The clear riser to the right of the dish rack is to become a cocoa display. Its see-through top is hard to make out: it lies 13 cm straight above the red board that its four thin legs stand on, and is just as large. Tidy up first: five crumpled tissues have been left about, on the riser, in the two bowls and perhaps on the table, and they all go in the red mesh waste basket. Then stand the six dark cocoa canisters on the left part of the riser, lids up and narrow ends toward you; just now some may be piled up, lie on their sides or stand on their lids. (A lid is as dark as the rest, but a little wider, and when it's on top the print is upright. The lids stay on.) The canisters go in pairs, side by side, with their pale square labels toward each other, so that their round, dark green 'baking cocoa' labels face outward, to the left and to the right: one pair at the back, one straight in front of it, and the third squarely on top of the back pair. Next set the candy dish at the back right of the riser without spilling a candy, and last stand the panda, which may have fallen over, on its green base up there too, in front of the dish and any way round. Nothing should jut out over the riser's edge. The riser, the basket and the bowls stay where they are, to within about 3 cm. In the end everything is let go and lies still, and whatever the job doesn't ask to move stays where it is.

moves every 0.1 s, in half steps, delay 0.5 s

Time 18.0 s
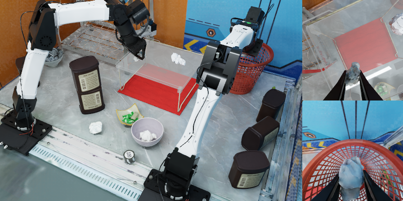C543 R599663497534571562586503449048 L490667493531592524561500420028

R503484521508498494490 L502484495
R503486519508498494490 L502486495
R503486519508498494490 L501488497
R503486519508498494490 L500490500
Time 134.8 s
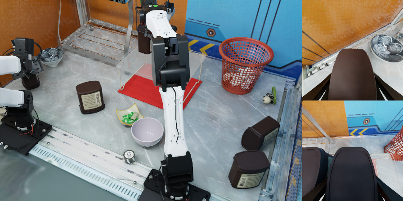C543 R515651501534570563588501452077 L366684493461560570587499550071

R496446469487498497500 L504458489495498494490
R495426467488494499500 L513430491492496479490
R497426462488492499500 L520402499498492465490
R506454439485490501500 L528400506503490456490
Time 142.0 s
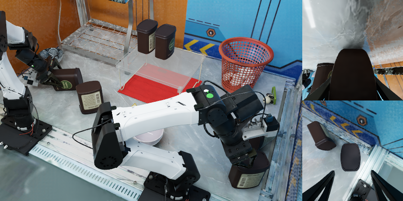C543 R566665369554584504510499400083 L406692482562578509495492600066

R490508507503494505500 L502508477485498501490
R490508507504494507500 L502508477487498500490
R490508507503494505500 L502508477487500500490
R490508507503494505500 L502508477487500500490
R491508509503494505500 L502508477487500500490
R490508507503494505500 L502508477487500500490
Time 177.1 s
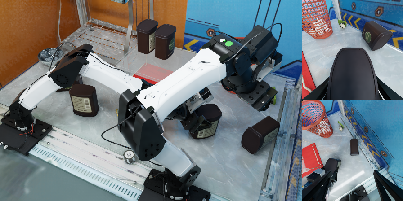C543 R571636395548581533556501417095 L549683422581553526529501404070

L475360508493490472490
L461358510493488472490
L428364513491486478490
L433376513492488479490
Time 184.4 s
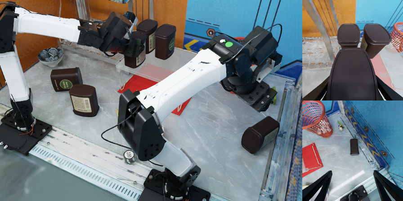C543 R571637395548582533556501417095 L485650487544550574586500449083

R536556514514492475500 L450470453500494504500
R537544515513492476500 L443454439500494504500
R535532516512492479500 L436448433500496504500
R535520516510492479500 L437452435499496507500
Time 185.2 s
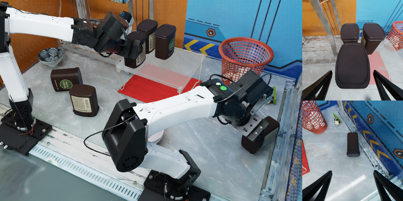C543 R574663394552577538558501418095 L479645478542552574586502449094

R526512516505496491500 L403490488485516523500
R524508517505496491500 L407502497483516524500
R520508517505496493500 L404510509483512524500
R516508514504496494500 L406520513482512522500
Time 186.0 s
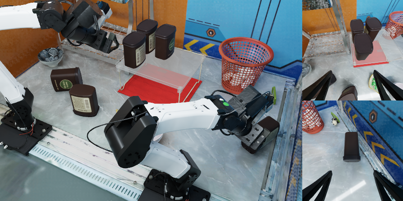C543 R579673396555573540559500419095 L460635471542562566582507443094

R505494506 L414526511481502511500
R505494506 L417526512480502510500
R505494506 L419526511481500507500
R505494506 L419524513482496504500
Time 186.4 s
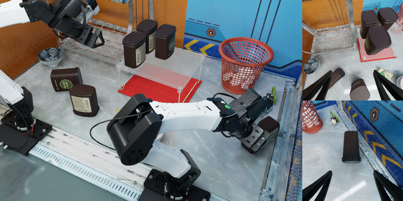C543 R580675396555573540559500419095 L444636477536570561582508443094

R505494506 L423524511483494502500
R505494506 L427522511485494501500
R503496505 L454518498488500499500
L464514495490502498500
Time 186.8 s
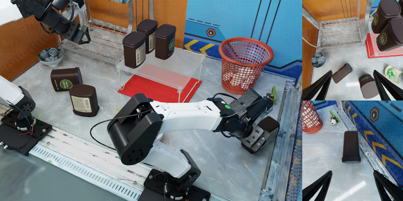C543 R580675396555573540559500419095 L432638483531575558584507447094

L468514494492500497500
L462512499494496496500
L467512496494496496500
L482508491
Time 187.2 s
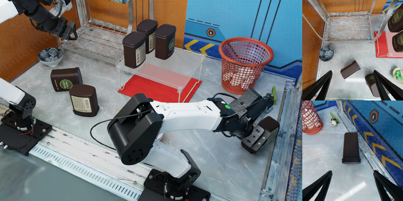C543 R581675397556572541559500419095 L418640489524579556589505456094

L487508491496500497500
L488508490
L485508492496498497500
L483508493
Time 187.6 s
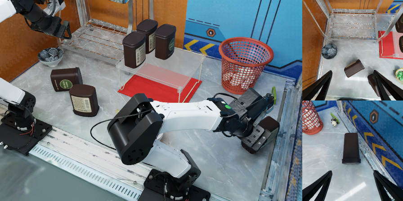C543 R581674397556572541559500419095 L412641491522580555591502459094

L485508492496498497500
L485508492497498499500
L491508491
L497508488
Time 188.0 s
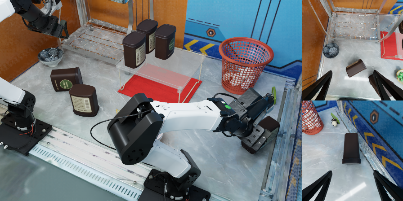C543 R581674397556572541559500419095 L408641492521581555592501462094

L498508487
L500508487
L500506487
L501506488
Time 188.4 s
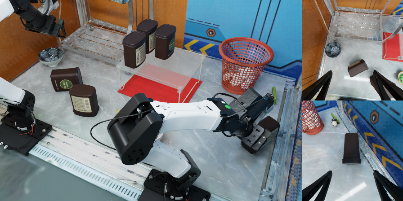C543 R581674397556572541559500419095 L406641493520581555593501465094

L501504488
L501504488
L501504488
L501504488
L501504488
L501504488
L500504491
L499502494
L498504496
L498504496
L498504496
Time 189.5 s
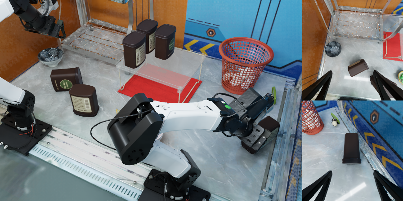C543 R581674397556572541559500419095 L406642492521581555593501464094

L500502496
L500502496
L500502496
hold
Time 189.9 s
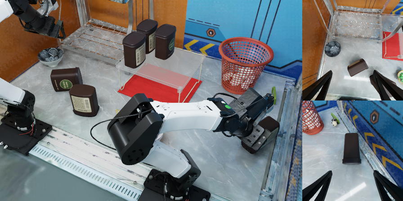C543 R581674397556572541559500419095 L406642492521581555593500464094

hold
hold
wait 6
R514510511503500496500
R527518523503500492500
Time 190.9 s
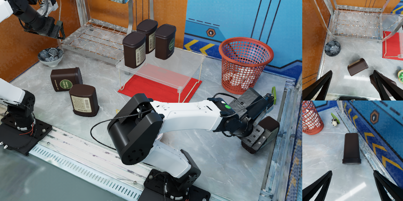C543 R581674397556572541559500419095 L406642491521581555593500464094

R536534532504500494500
R541542529504502494500
R545542524504506494500
R545536523505508493500
R537522517505508491500
R530518512505508493500
R526514507504508494500
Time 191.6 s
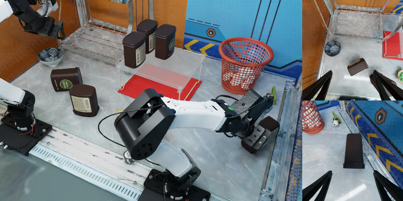C543 R583679401554572543562500421095 L406642491521581554593500464094

R522520505501508497500
R517520503500506500500
R513518498500506500500
R510518497499506503500
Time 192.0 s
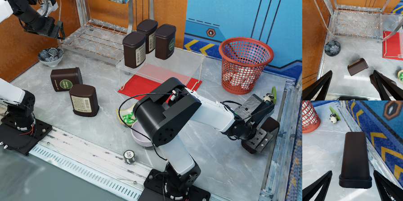C543 R588686405554572544562500422095 L406642491521581554593500464094

R507518496499506503500
R505522496497506504500
R505518496499506503500
R505512496499506503500
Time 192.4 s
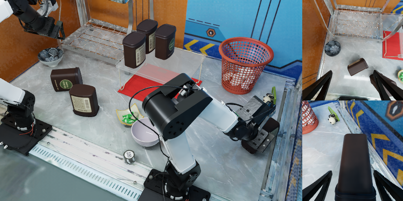C543 R590689407555571544562500422095 L406642491521581554593500464094

R502508495499506503500
R501506493499506503500
R501506493498508501500
R501506493498506501500
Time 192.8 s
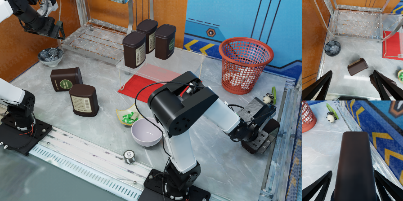C543 R591691407554572544562500422095 L406642491521581554593500464094

R501506493499508503500
R503506492501508502500
R503506492501508502500
R503506492499506503500
R502508490499506503500
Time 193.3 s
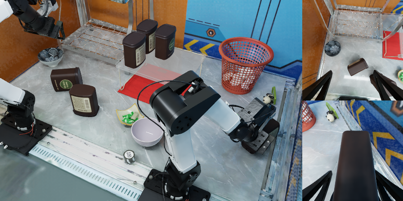C543 R591692407554572544563500422095 L406642491521581554593500464094

R502508490499506503500
R502508490499508503500
R502508490498508501500
R502508490498508501500
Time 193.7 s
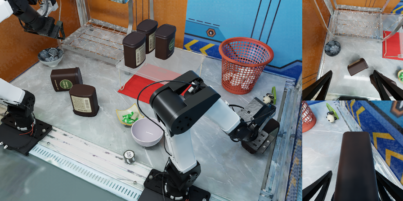C543 R591692408554571544562500422095 L406642491521581554593500464094

R502508490499506503500
R499508489499506503500
R499510489497506504500
R499510489497506504500
R499508489497506504500
R499510489497506504500
R499510489497506504500
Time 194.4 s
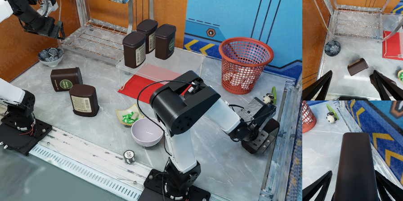C543 R592691408555571544562500422095 L406642491521581554593500464094

R499508489497506504500
R499510489497506504500
R499510489497506504500
R499510489497506504500
R500504496499504503460
R500500500500500500460
R499500503500500500460
R498500501500500500460
R498500501500500500460
R498500501501500502460
R496476497496498502490
R493452495494496501490
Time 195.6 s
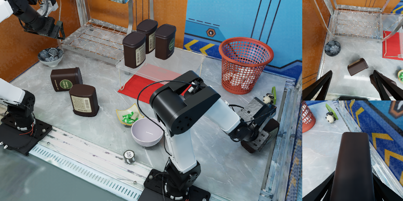C543 R592691407555571543562500421070 L406642491521581554593500464094

R495422498483488493490
R504396505475480481490
R512390514472474474490
R509402513468472471490
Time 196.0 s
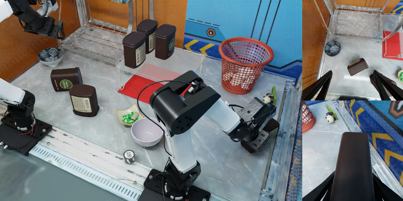C543 R592691407555571543562500421070 L406642491521581554593500464094

R499428507465472475490
R492444502463472478490
R492448502464470477490
R494444505466470477490
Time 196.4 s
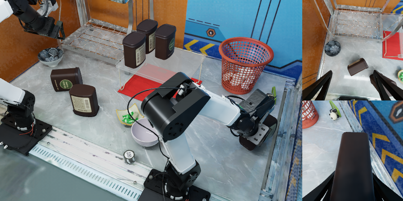C543 R590682408552576540568491428070 L406642491521581554593500464094

R496444506467468474490
R497444508468468476490
R496448506468468476490
R496450506468468476490
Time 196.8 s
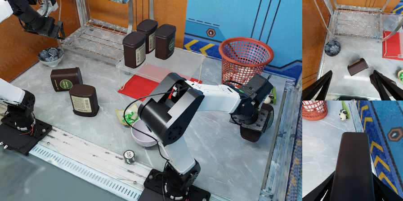C543 R587678409550579535578477441070 L406642491521581554593500464094

R495454507468468476490
R494456505469468477490
R496456506469468477490
R496458506469468477490
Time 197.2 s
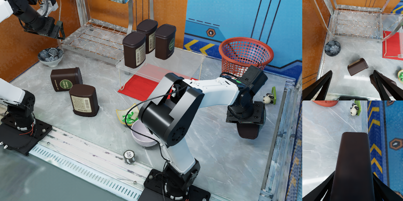C543 R583676410548583529585464462070 L406642491521581554593500464094

R496460506469468477490
R495464504467468478490
R497466504467468478490
R497466504467468478490
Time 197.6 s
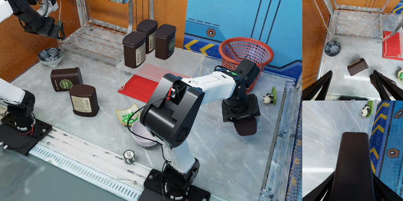C543 R579674412548584524588454486070 L406642491521581554593500464094

R497466504467468478490
R496466502467466478490
R496466502467466478490
R496468502465466479490
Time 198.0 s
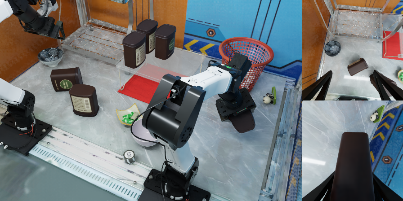C543 R575672413549585520585449511070 L406642491521581554593500464094

R496468502465468479490
R496468502467468478490
R496468500466468477490
R497468499466466477490
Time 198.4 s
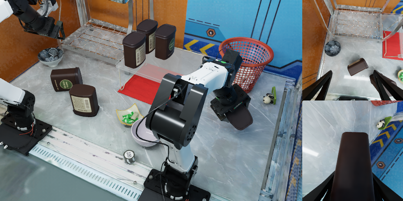C543 R571671414550585515577448538070 L406642491521581554593500464094

R497468499466466477490
R497468499466466477490
R497470499463466476490
R498470501463466476490
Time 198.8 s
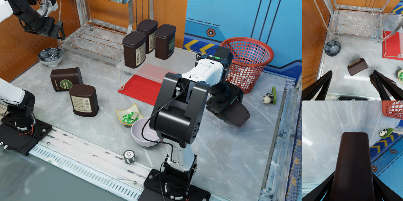C543 R568671415552585512566452558070 L406642491521581554593500464094

R500472500465468475490
R499472498465468475490
R501474497464468473490
R501476497464466473490
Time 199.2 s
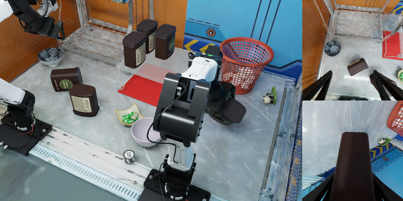C543 R564670416555583509547460579070 L406642491521581554593500464094

R501482497464466473490
R501486497464468471490
R501502497464470471490
R503516496464470471490
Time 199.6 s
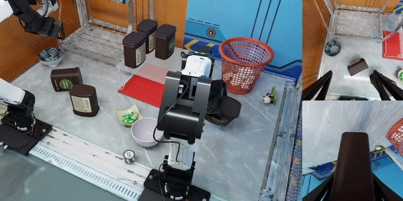C543 R561670418559580508528471592070 L406642491521581554593500464094

R508532494469476473490
R511534495477482476490
R516522497485490478490
R516514497490496480490
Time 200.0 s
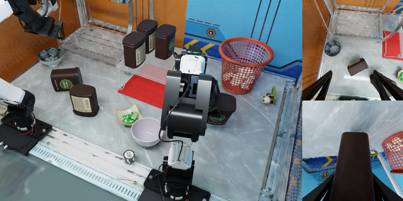C543 R558670420563577509510481598070 L406642491521581554593500464094

R518510496494500483490
R516508492495500485490
R516508488493500486490
R516504488493502486490
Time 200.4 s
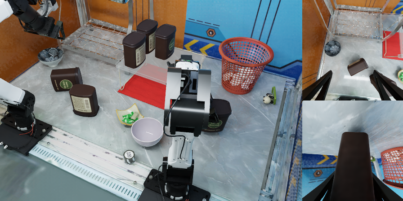C543 R556678420566575507496494600070 L406642491521581554593500464094

R516502488491502487490
R514500484489502487490
R510502479489500492490
R506506475487500495490
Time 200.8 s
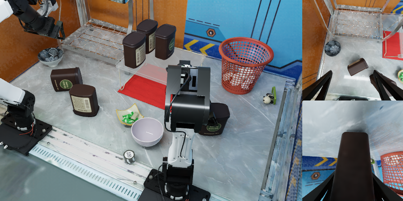C543 R556683421567574507494495600070 L406642491521581554593500464094

R503510474485500496490
R503510474486500498490
R503510474487500497490
R503510474487500497490
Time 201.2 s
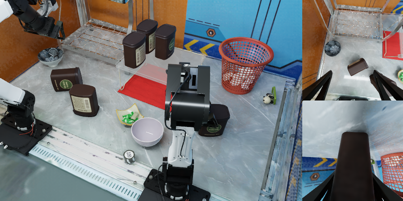C543 R557684421568573507494496600070 L406642491521581554593500464094

R503510474486502498490
R503510474486502498490
R503510474486502498490
R502510477488502499490
R502510477488502499490
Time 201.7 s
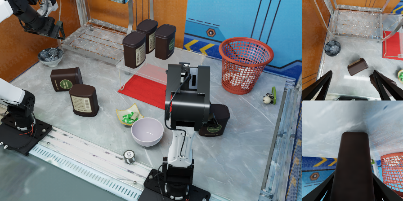C543 R557684421568573508493496600070 L406642491521581554593500464094

R501510475488502499490
R501510475486502498490
R501510475486502498490
R502510477487500497490
R502510477488502499490
R501510475488502499490
R503510474487502500490
R503510474487502500490
R503510474487502500490
R501510475488502499490
R502510477488502499490
R502510477488502499490
R501510475488502499490
R501510475487502500490
R503510474487502500490
R501510475487502500490
R502510477488502499490
R501514466484502499525
R499516458478502500525
R499516458478502500522
R500512464479502499500
R488494453479504499500
R474478439475508499500
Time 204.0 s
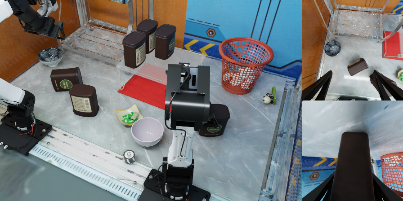C543 R557684421568573508493496600071 L406642491521581554593500464094

R459452440477510498500
R455428449482510495500
R457420454488512495500
R461420457498520501500
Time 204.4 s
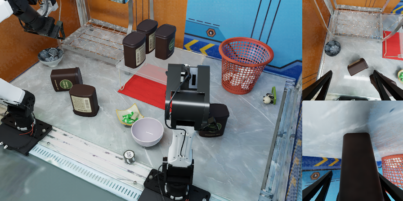C543 R556685420568573506493499600093 L406642491521581554593500464094

R462422459507530505500
R472430460516538510500
R482440460520542513500
R498454454518544514500
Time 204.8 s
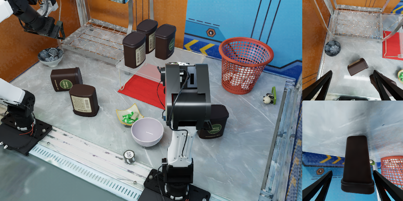C543 R548678418567574503493502600093 L406642491521581554593500464094

R504460454518546514500
R509466455519548515500
R515466457519548515500
R515468459519548515500
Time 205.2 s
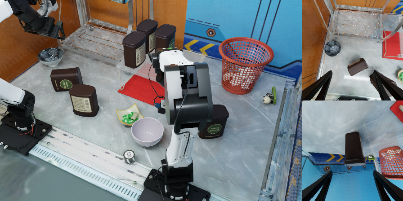C543 R542669418564576503504492600093 L406642491521581554593500464094

R514470460520548514500
R514472460520548514500 L499500503
R515474459521548516500 L499498503
R516472461521548516500 L524500490502510499500
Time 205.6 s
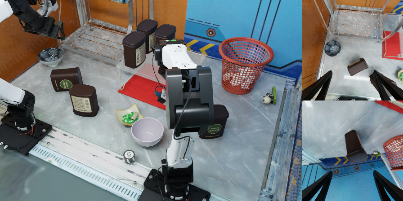C543 R542664416559581502525480595093 L406642491521581554593500464094

R515474463523548515500 L549502478504522498500
R513476467520544514500 L572506465505532497500
R509478469520542513500 L576506460507534496500
R507480470514536511500 L566504467507528496500
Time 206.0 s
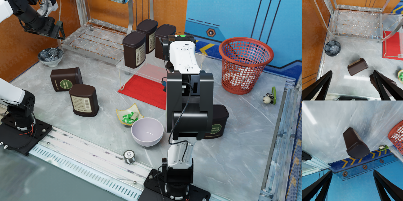C543 R544661413553585501547470583093 L406642491521581554593500464094

R506480472514536511500 L565502470509528496500
R508480471516536510500 L569504468509528496500
R508480471516534510500 L567504469508528494500
R508480471516534510500 L569502468508528494500
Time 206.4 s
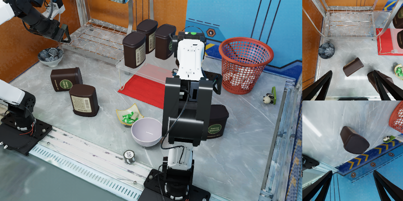C543 R548658411547588502565464567093 L414643487528581552588500452094

R507480474516534510500 L572500469508528494500
R508480476516534510500 L575500467508528494500
R506482475515534508500 L579502466507528492500
R506480475515532508500 L580506467505526493500
